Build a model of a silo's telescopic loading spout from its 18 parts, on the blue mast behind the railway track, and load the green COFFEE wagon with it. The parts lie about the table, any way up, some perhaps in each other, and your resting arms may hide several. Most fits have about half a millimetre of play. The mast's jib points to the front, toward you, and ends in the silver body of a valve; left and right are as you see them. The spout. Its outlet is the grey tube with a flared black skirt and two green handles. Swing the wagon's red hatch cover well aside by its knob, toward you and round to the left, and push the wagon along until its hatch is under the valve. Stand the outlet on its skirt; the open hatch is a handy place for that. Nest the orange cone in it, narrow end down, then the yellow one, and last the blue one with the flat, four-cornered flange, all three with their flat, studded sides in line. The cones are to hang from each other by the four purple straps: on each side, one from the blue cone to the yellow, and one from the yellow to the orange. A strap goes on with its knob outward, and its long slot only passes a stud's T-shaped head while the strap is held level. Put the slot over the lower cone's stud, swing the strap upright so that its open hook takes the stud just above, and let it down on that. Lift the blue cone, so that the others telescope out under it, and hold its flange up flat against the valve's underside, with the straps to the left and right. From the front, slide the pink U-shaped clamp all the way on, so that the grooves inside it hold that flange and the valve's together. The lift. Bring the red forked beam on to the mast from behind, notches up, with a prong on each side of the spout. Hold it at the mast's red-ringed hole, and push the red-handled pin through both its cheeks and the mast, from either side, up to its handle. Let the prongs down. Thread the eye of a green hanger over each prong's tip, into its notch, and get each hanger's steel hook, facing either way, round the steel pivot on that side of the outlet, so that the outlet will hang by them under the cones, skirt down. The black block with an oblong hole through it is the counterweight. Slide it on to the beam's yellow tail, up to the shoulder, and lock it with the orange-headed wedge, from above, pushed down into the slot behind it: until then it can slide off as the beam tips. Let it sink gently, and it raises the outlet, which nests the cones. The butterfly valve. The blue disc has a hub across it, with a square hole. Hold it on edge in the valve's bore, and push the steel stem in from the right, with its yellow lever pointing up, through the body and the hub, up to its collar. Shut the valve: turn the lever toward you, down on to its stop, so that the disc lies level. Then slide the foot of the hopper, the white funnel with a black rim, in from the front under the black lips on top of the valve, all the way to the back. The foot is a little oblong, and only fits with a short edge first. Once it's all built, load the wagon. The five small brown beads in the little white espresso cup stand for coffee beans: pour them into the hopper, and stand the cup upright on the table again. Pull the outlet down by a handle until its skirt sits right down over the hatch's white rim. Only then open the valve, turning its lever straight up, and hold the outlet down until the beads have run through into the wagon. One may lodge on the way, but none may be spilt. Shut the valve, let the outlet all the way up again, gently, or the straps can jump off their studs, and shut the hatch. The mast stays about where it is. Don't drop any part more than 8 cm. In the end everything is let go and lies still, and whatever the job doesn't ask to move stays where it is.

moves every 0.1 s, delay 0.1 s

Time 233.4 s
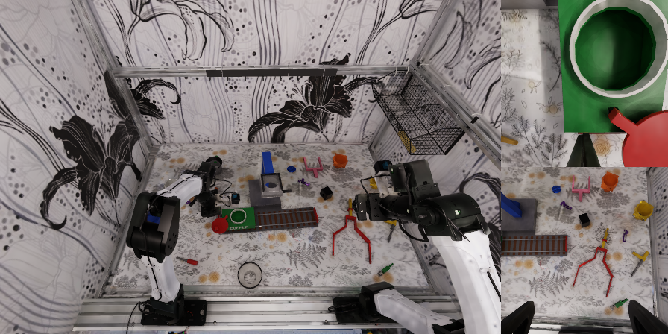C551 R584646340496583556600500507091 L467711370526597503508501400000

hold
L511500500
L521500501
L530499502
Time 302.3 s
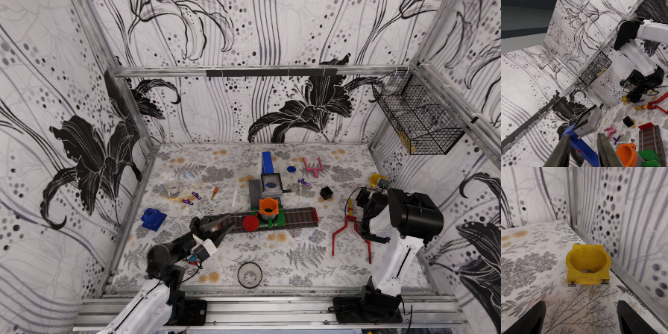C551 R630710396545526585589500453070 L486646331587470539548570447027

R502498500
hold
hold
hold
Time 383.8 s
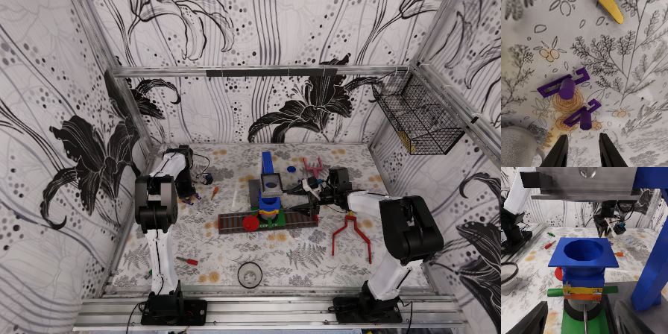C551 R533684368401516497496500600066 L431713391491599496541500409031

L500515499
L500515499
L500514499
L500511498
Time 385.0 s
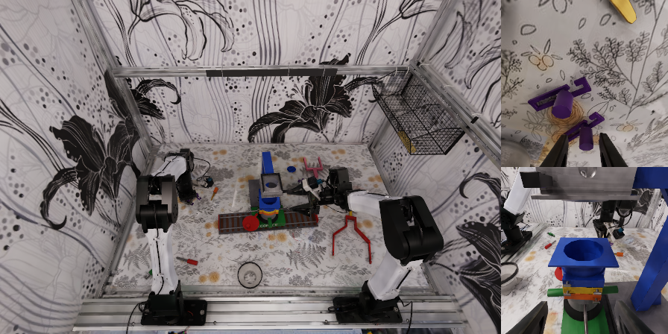C551 R533684368401516497496500600066 L431718390491599496540500409031

hold
hold
hold
hold
L500500500500501500469
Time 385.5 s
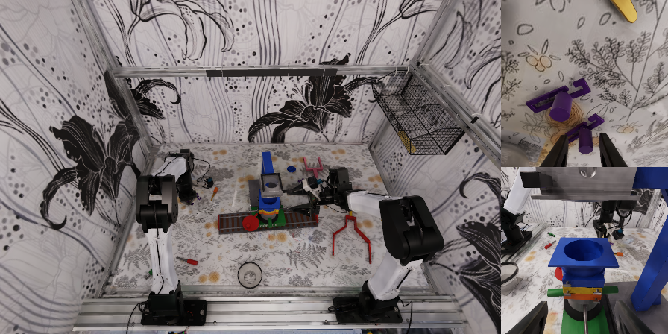C551 R533684368401516497496500600066 L431719390491599496540500409031

L500500500500501500469
L500500500500501500489
L500500500500501500489
L500500500500500500489
L500491500
L500483500
L501469500
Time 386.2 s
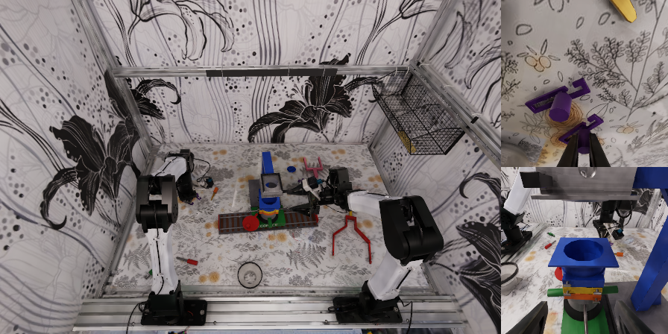C551 R533684368401516497496500600066 L431719390491599496540500408011

L501456501
L500460502
L500469500
L500477498
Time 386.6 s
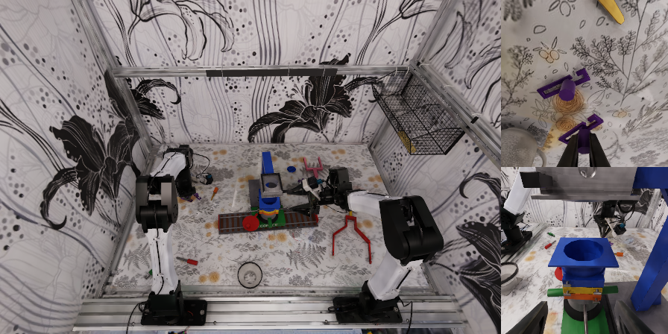C551 R533684368401516497496500600066 L431713390491599494540498408011

L501479500
L500479503504500500490
L500479504505500500490
L500481505505500500490
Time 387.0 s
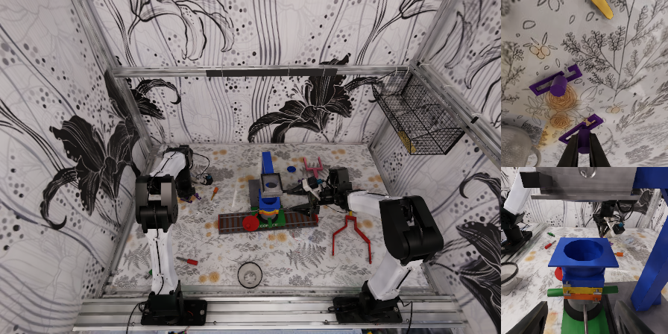C551 R533684368401516497496500600066 L431712389491599492540497408011

L501485505504501500490
L501493503
hold
L500504498
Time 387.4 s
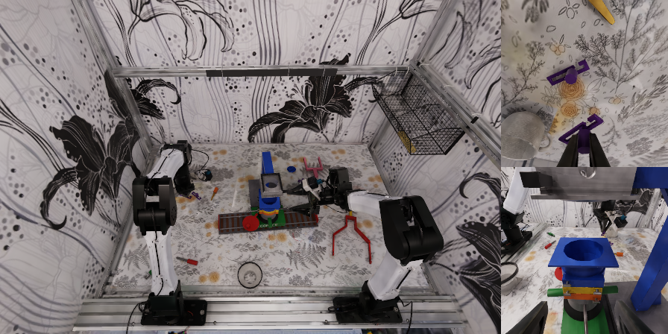C551 R533684368401516497496500600066 L431707391490599497540501408011

L500504498
L500504498
L500504499
L500504499
L500504499
L500504499
L500504499
L500503499
L500503499
L500502500
hold
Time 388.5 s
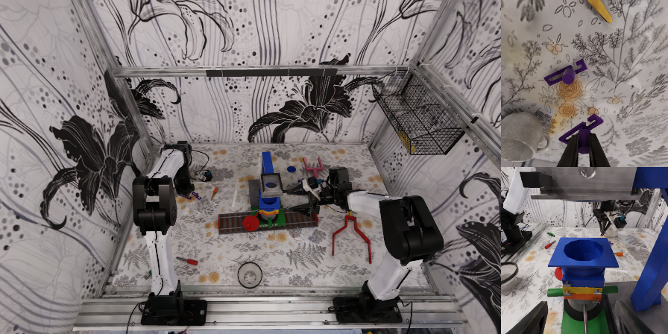C551 R533684368401516497496500600066 L431707390490599496539500408011

hold
hold
R498501501 L511491501505502496490
R495502501500501502500 L522480502510504491490
R495502502 L523478501510504491490
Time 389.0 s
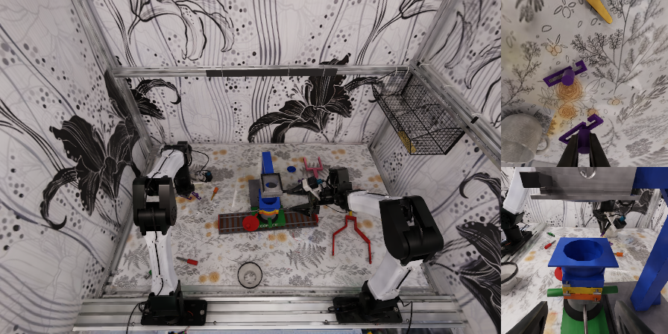C551 R533684368401516497497499600066 L432708389492600497539500408011

R492504499499501502505 L530473504516507488490
R489505497498500502505 L535476504519509486490
R490505495 L539484501520511484490
R494504496 L542486505522512483490
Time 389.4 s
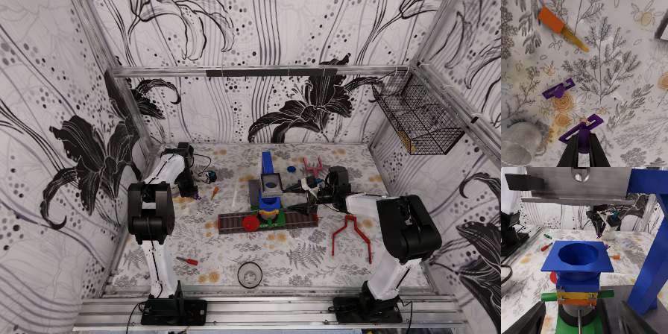C551 R531683369401514498498498600070 L440704387502600508533507406011

R497503497 L543487510524513482490
R498504496 L544487512525513481490
R499505496 L544487513525513481490
R499506495 L544485514526514480490
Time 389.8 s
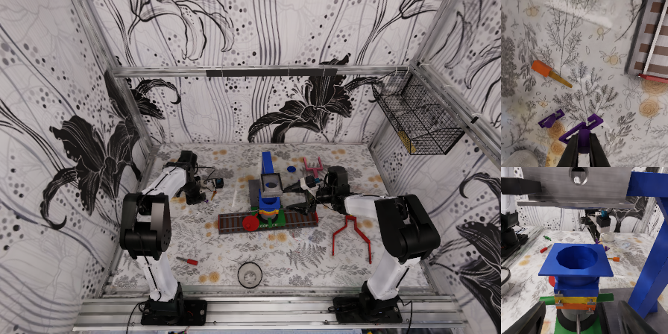C551 R530683369401513498498497600070 L451704384518596522524517404011

R498505495 L544483514526514480490
R499504497 L544481514526514479490
R499502499 L544477514526514479490
L544475514525515478490
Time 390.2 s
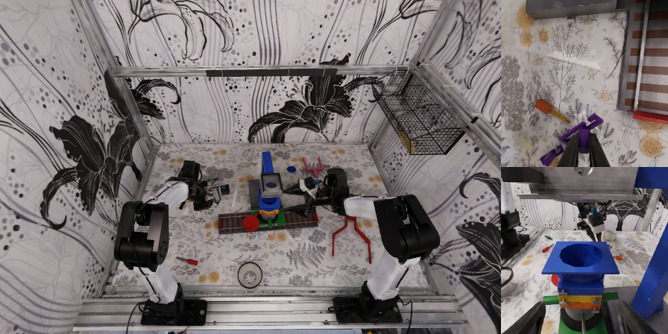C551 R530684368401513498498500600070 L462705383537587534517530406011

L543472512525515478490
L542470511524515477490
L541468507524516477490
L541465506523516476490
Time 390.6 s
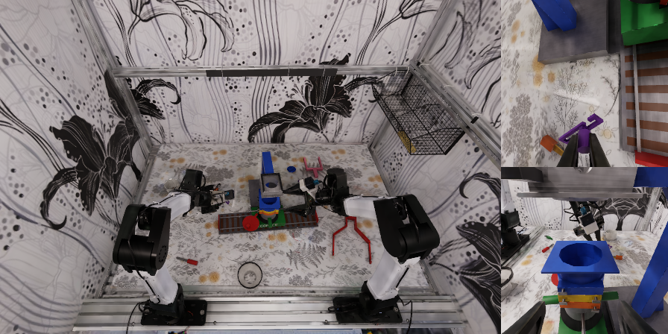C551 R530684368401513498498500600070 L473705383556572541512542410011

L540464503522517476490
L538464501520517476490
L536468498518518476490
L533472494515519476490
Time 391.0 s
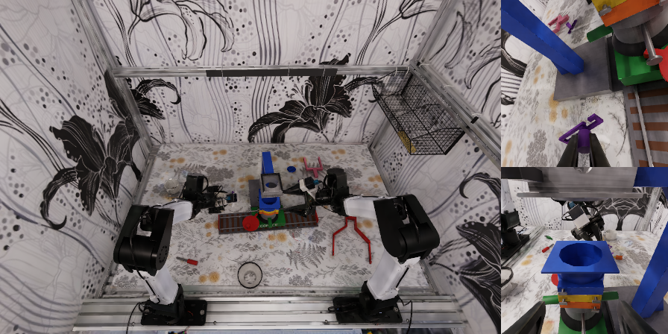C551 R530684368401513498498500600070 L483699383574552543509556417011

L530476489513521477490
L528476486513522477490
L526476483512523479490
L523478481511522481490
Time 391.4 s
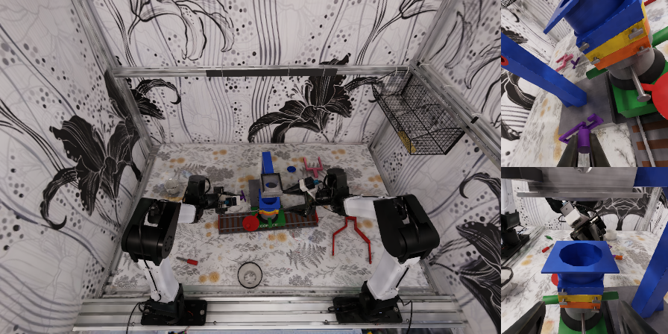C551 R530684368401513498498500600070 L491695380589532533507562422011

L518480483509518485490
L514484484508515488490
L511487485506512491490
L510490486505511492490
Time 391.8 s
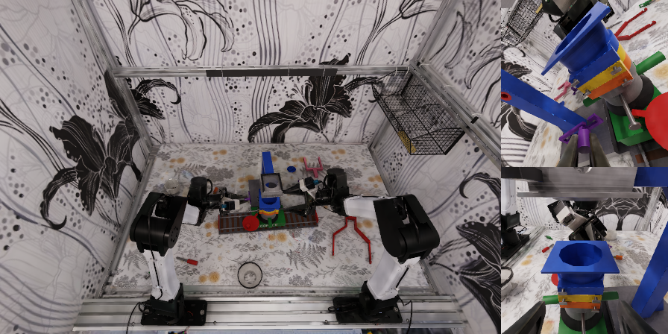C551 R530684368401513498498500600070 L496692376596517520503567426011

L509493487504510494490
L508495488503509494490
L507495488502508495490
L507496489502508495490
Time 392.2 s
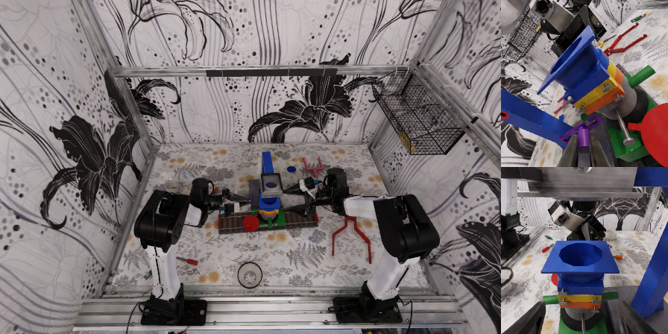C551 R530684368401513498498500600070 L498691373599512512501570428011

L505496491502506496490
L503497494501504497490
L501497496
L501498497
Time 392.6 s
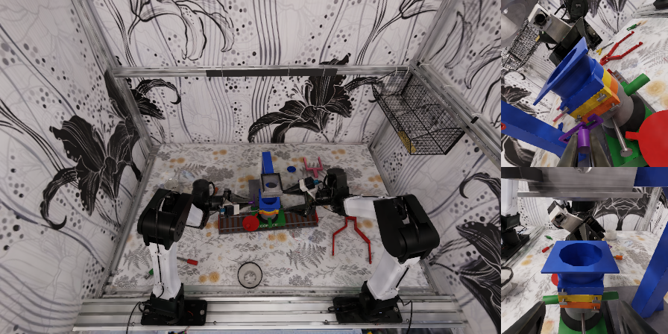C551 R530684368401513498498500600070 L500690372599509508500571429011

L501500497
L501501497
L501501498
hold
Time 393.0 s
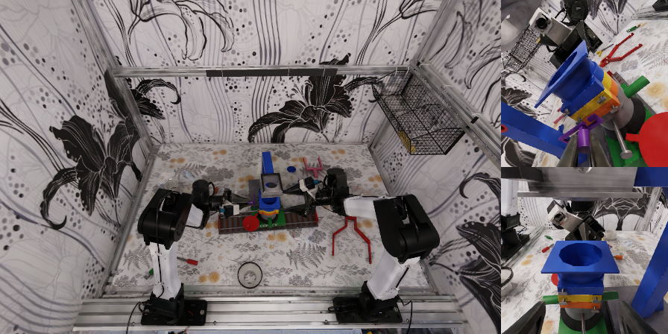C551 R530684368401513498498500600070 L500690371599508507500571430011

hold
hold
hold
hold
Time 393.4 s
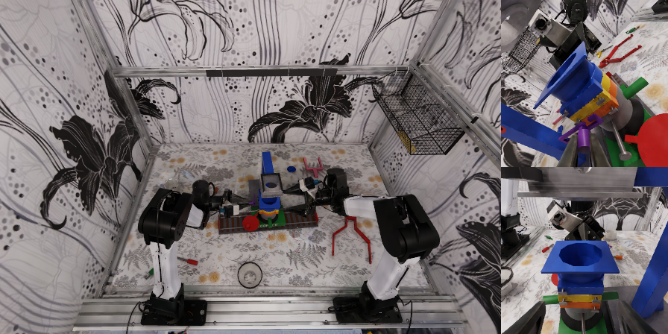C551 R530684368401513498498500600070 L500690371600507507499571429011

R494500499
R489501499
R488501499
R488502498
R490502499
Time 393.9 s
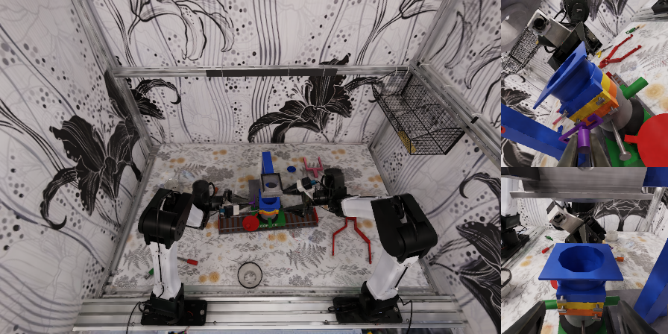C551 R527685368401513497497499600070 L500690371600507506499571429011

R490502500
R491501500
R492501500
R491501500
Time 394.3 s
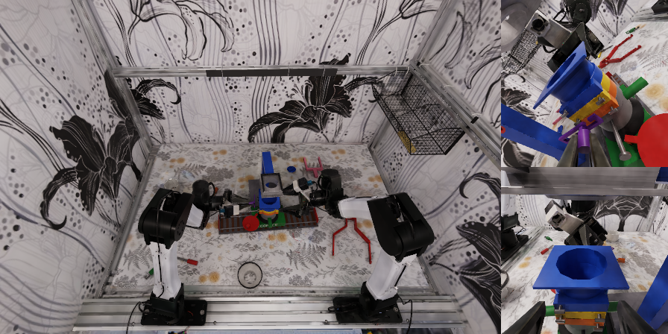C551 R524685368401513497497499600070 L500690371600507506499571429011

R492501499
R494501499
R497500500
hold
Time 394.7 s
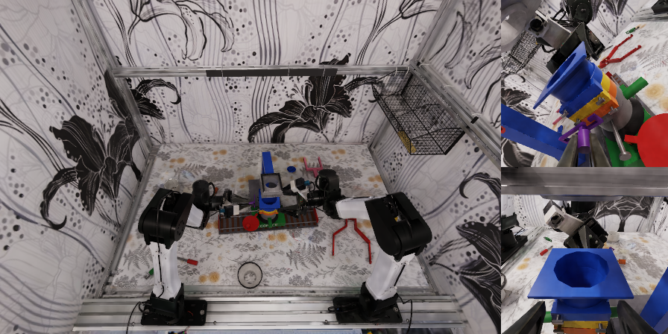C551 R522685368401513497497499600070 L500690371600507506499571429011

hold
R499501499
R499501499
hold
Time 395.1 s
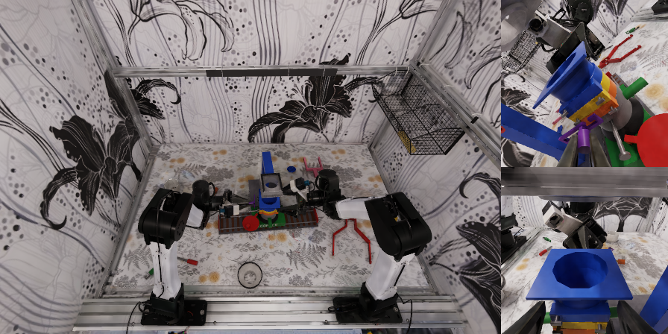C551 R522685368401513498498499600070 L500690371600507506499571429011

hold
hold
R500500499500500500484
R500500499500500500484
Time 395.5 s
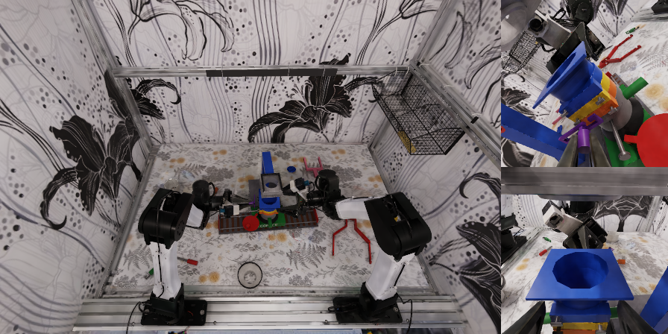C551 R522685368401513498498500600067 L500690371600507506499570429011

R500500499500500500491
hold
hold
hold
R500500500500500500460
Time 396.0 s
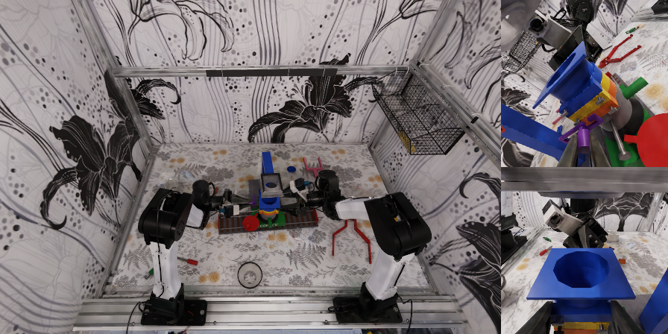C551 R522686368401513498498500600055 L500690371600507506499571429011

R500500500500500500460
R500500500500500500460
R500500500500499500460
R500500500500500500460
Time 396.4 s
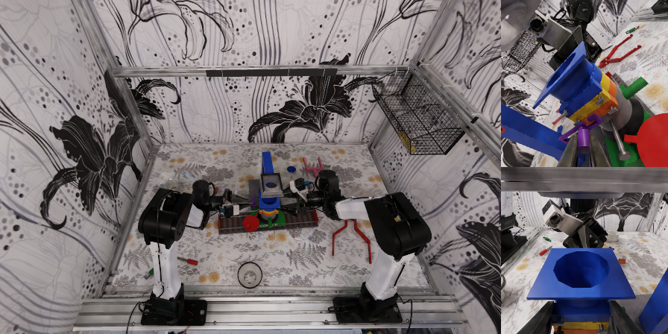C551 R522686368401513498498500600053 L500690371600507506499571429011

hold
R500500500500501500490
R500503500499502500490
R501506500497502499490
R501506500497502499490
R501509500496502498490
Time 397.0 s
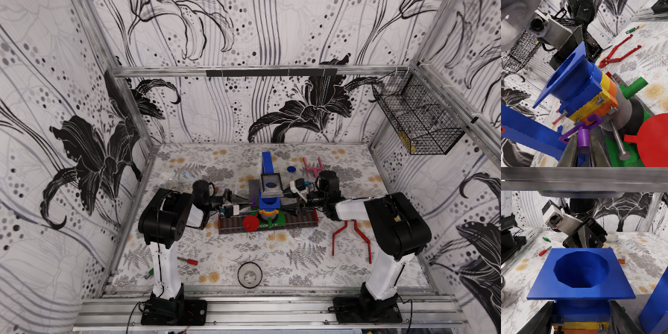C551 R522686368401513499499500600053 L500690371600507506499571429011

R501512500494502497490
R501513500494502497490
R501513499494502497490
R501512499494502497490
R501512499494502497490
R501513499494502497490
R501512499494502497490
R501512499494502498490
R501511499495502498490
R501511499495502498490
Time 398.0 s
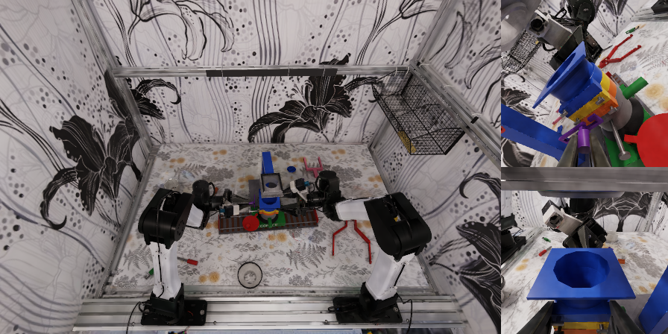C551 R522686368401513499499500600053 L500690371600507506499571429011

R501511499495501498490
R501511499495501498490
R501511499495501498490
R501511499495501498490
R501510499495501498490
R501511499495501498490
R501511499495501498490
R501511499495501498490
R501510499495501498490 L501500500
R501511499495501498490 L503500500500501500490
R501511499495501498490 L503500501
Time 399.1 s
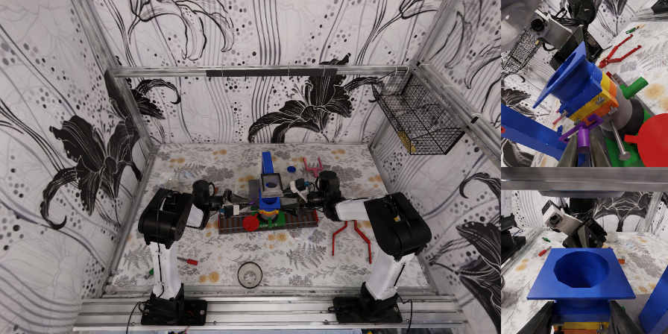C551 R522686368401513499499500600053 L500690371600507506499571429011

R501511499495501498490 L502500501
R501511499495501498490
R501511499495501498490
R501511499495501498490
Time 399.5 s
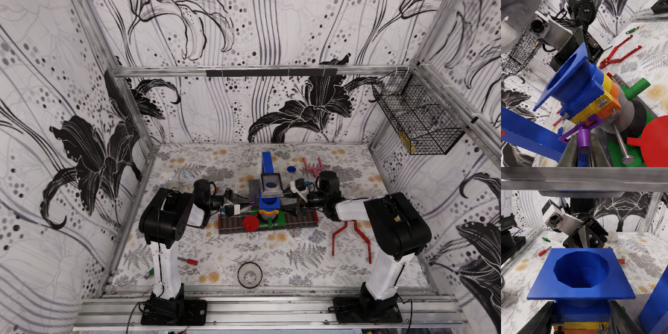C551 R522686368401513499499500600053 L501689371600507506499571430011

R501511499495501498490
R501511499495501498490
R501511499495501498490
R501510499495501498490
R501511499495501498490
R501511499495501498490
R501511499495501498490
R501511499495501498490
R501511499495501498490 L501500499500501500490
R501511499495501498490 L502499498
R501510499495501498490 L503498498500502500490
R501510499495501498490 L504498497
R501511499495501498490 L504497498
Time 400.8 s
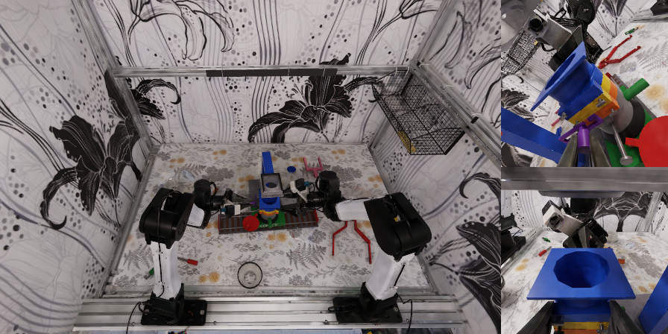C551 R522686368401513499499500600053 L501690371600508505498570429011

R501511499495501498490 L504497498
R501510499495501498490 L503497499
R501510499495501498490 L503497499
R501510499495501498490 L503497500
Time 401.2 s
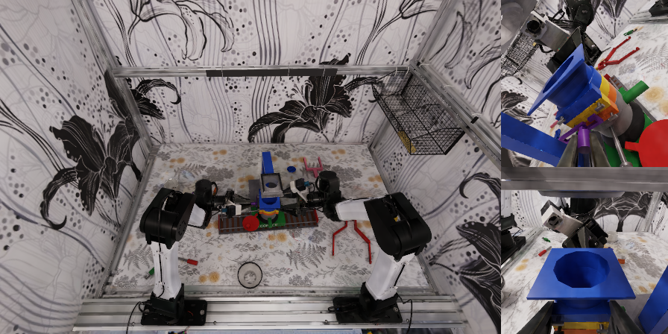C551 R522686368401513499499500600053 L502690370600508504498570429011

R501511499495501498490 L503498500
R501511499495501498490 L503498500
R501511499495501498490 L502498501
R501510499495501498490 L502499501
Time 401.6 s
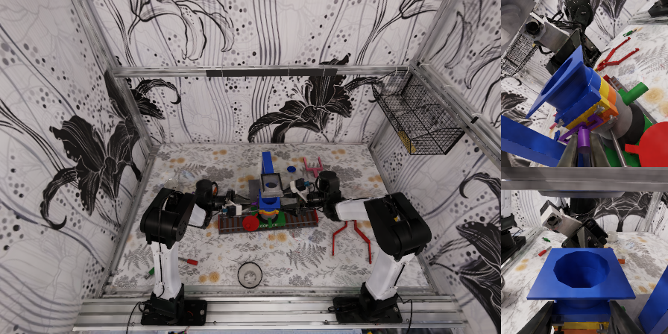C551 R522686368401513499499500600053 L503690370600508504497570429011

R501511499495501498490 L502499501
R501511499495501498490 L502500501
R501510499495501498490
R501510499495501498490 L501500501
R501511499495501498490
R501511499495501498490 L501500500
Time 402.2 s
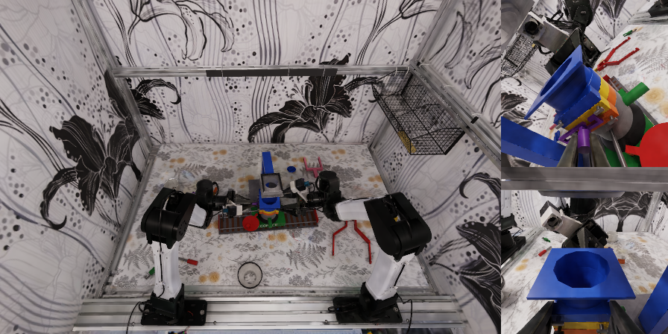C551 R522686368401513499499500600053 L503690370600508503497571429011

R501511499495501498490 L501501500
R501510499495501498490 L501500500
R501511499495501498490 L502499500
R501511499495501498490
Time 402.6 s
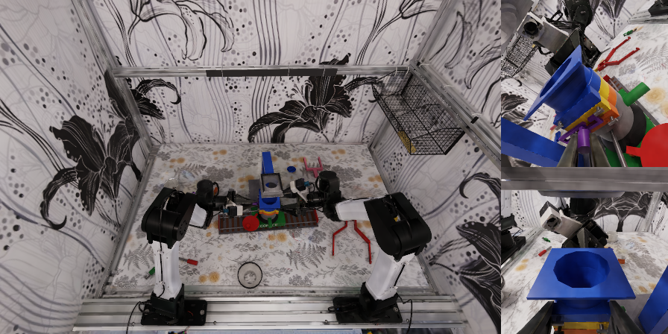C551 R522686368401513499499500600053 L503690370600508504497571430011

R501511499495501498490
R501511499495501498490
R501510499495501498490
R501511499495501498490
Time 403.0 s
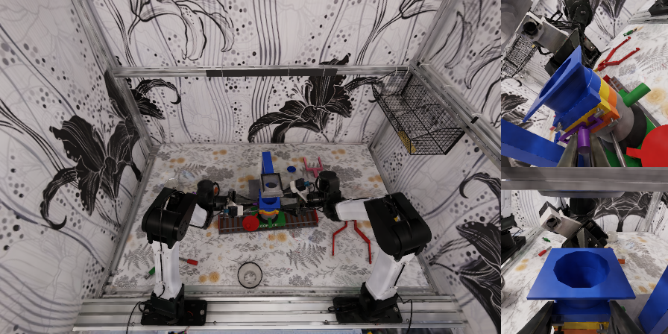C551 R522686368401513499499500600053 L504690370600508504497571430011

R501511499495501498490
R501510499495501498490
R501511499495501498490
R501511499495501498490
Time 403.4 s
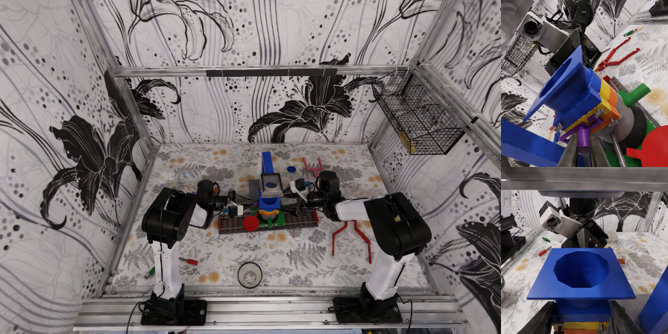C551 R522686368401513499499500600053 L504690370600508504497571429011

R501510499495501498490
R501511499495501498490
R501510499495501498490
R501510499495501498490
R501511499495501498490 L498499500
R501511499495501498490 L496499500
R501511499495501498490 L494499500
R501511499495501498490 L493499499
R501511499495501498490 L493499498
R501511499495501498490 L491499498
R501510499495501498490 L492499498
R501511499495501498490 L493499497
R501511499495501498490 L495499496
R501510499495501498490 L495499496
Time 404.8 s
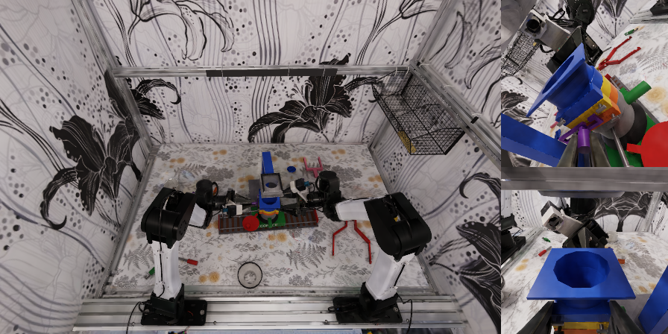C551 R522686368401513499499500600053 L503690371600508504498570429011

R501510499495501498490 L495499496
R501511499495501498490 L495499496
R501511499495501498490 L496499497
R501511499495501498490 L498498497
R501510499495501498490 L499498497
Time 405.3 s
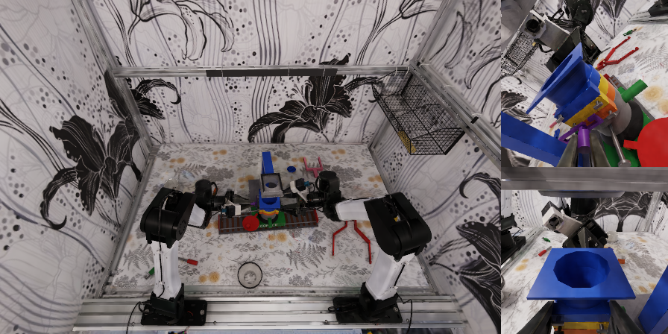C551 R522686368401513499499500600053 L502690370600508504497570429011

R501511499495501498490 L500498498
R501510499495501498490 L500499500
R501511499495501498490
R501510499495501498490
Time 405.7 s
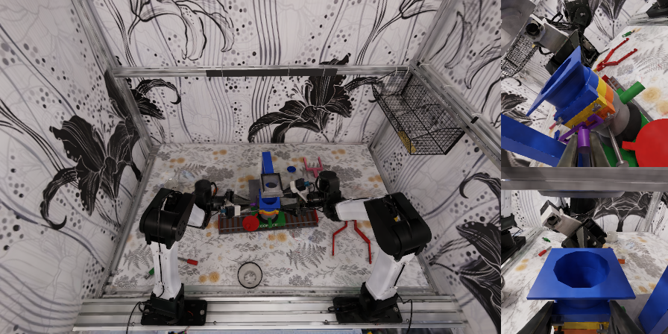C551 R522686368401513499499500600053 L502690370600508503497570429011

R501511499495501498490
R501511499495501498490
R501511499495501498490 L501498502
R501510499495501498490 L501496503
R501511499495501498490 L502496503
R501510499495501498490 L503496503
R501511499495501498490 L503497503
R501511499495501498490 L504497503
R501510499495501498490 L505497503
R501510499495501498490 L505497503
R501511499495501498490 L505497503
R501511499495501498490 L504498503
R501510499495501498490 L504498504
R501511499495501498490 L504498504
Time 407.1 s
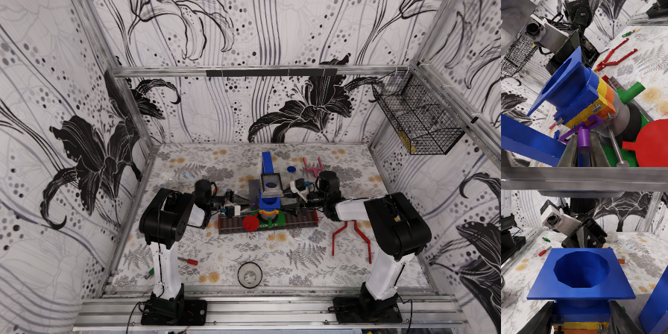C551 R522686368401513499499500600053 L502690370600508503497570429011

R501511499495501498490 L503500503
R501511499495501498490 L503502501
R501511499495501498490 L501503501
R501510499495501498490 L501503501
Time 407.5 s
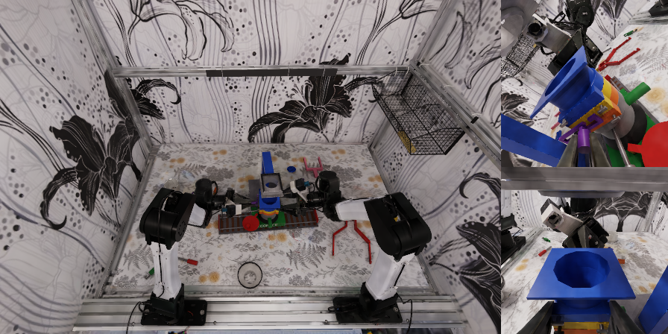C551 R522686368401513499499500600053 L502689371600508504497571429011

R501510499495501498490 L501503500
R501511499495501498490 L501504500
R501511499495501498490 L501504500
R501510499495501498490 L501504500
R501510499495501498490 L501505500
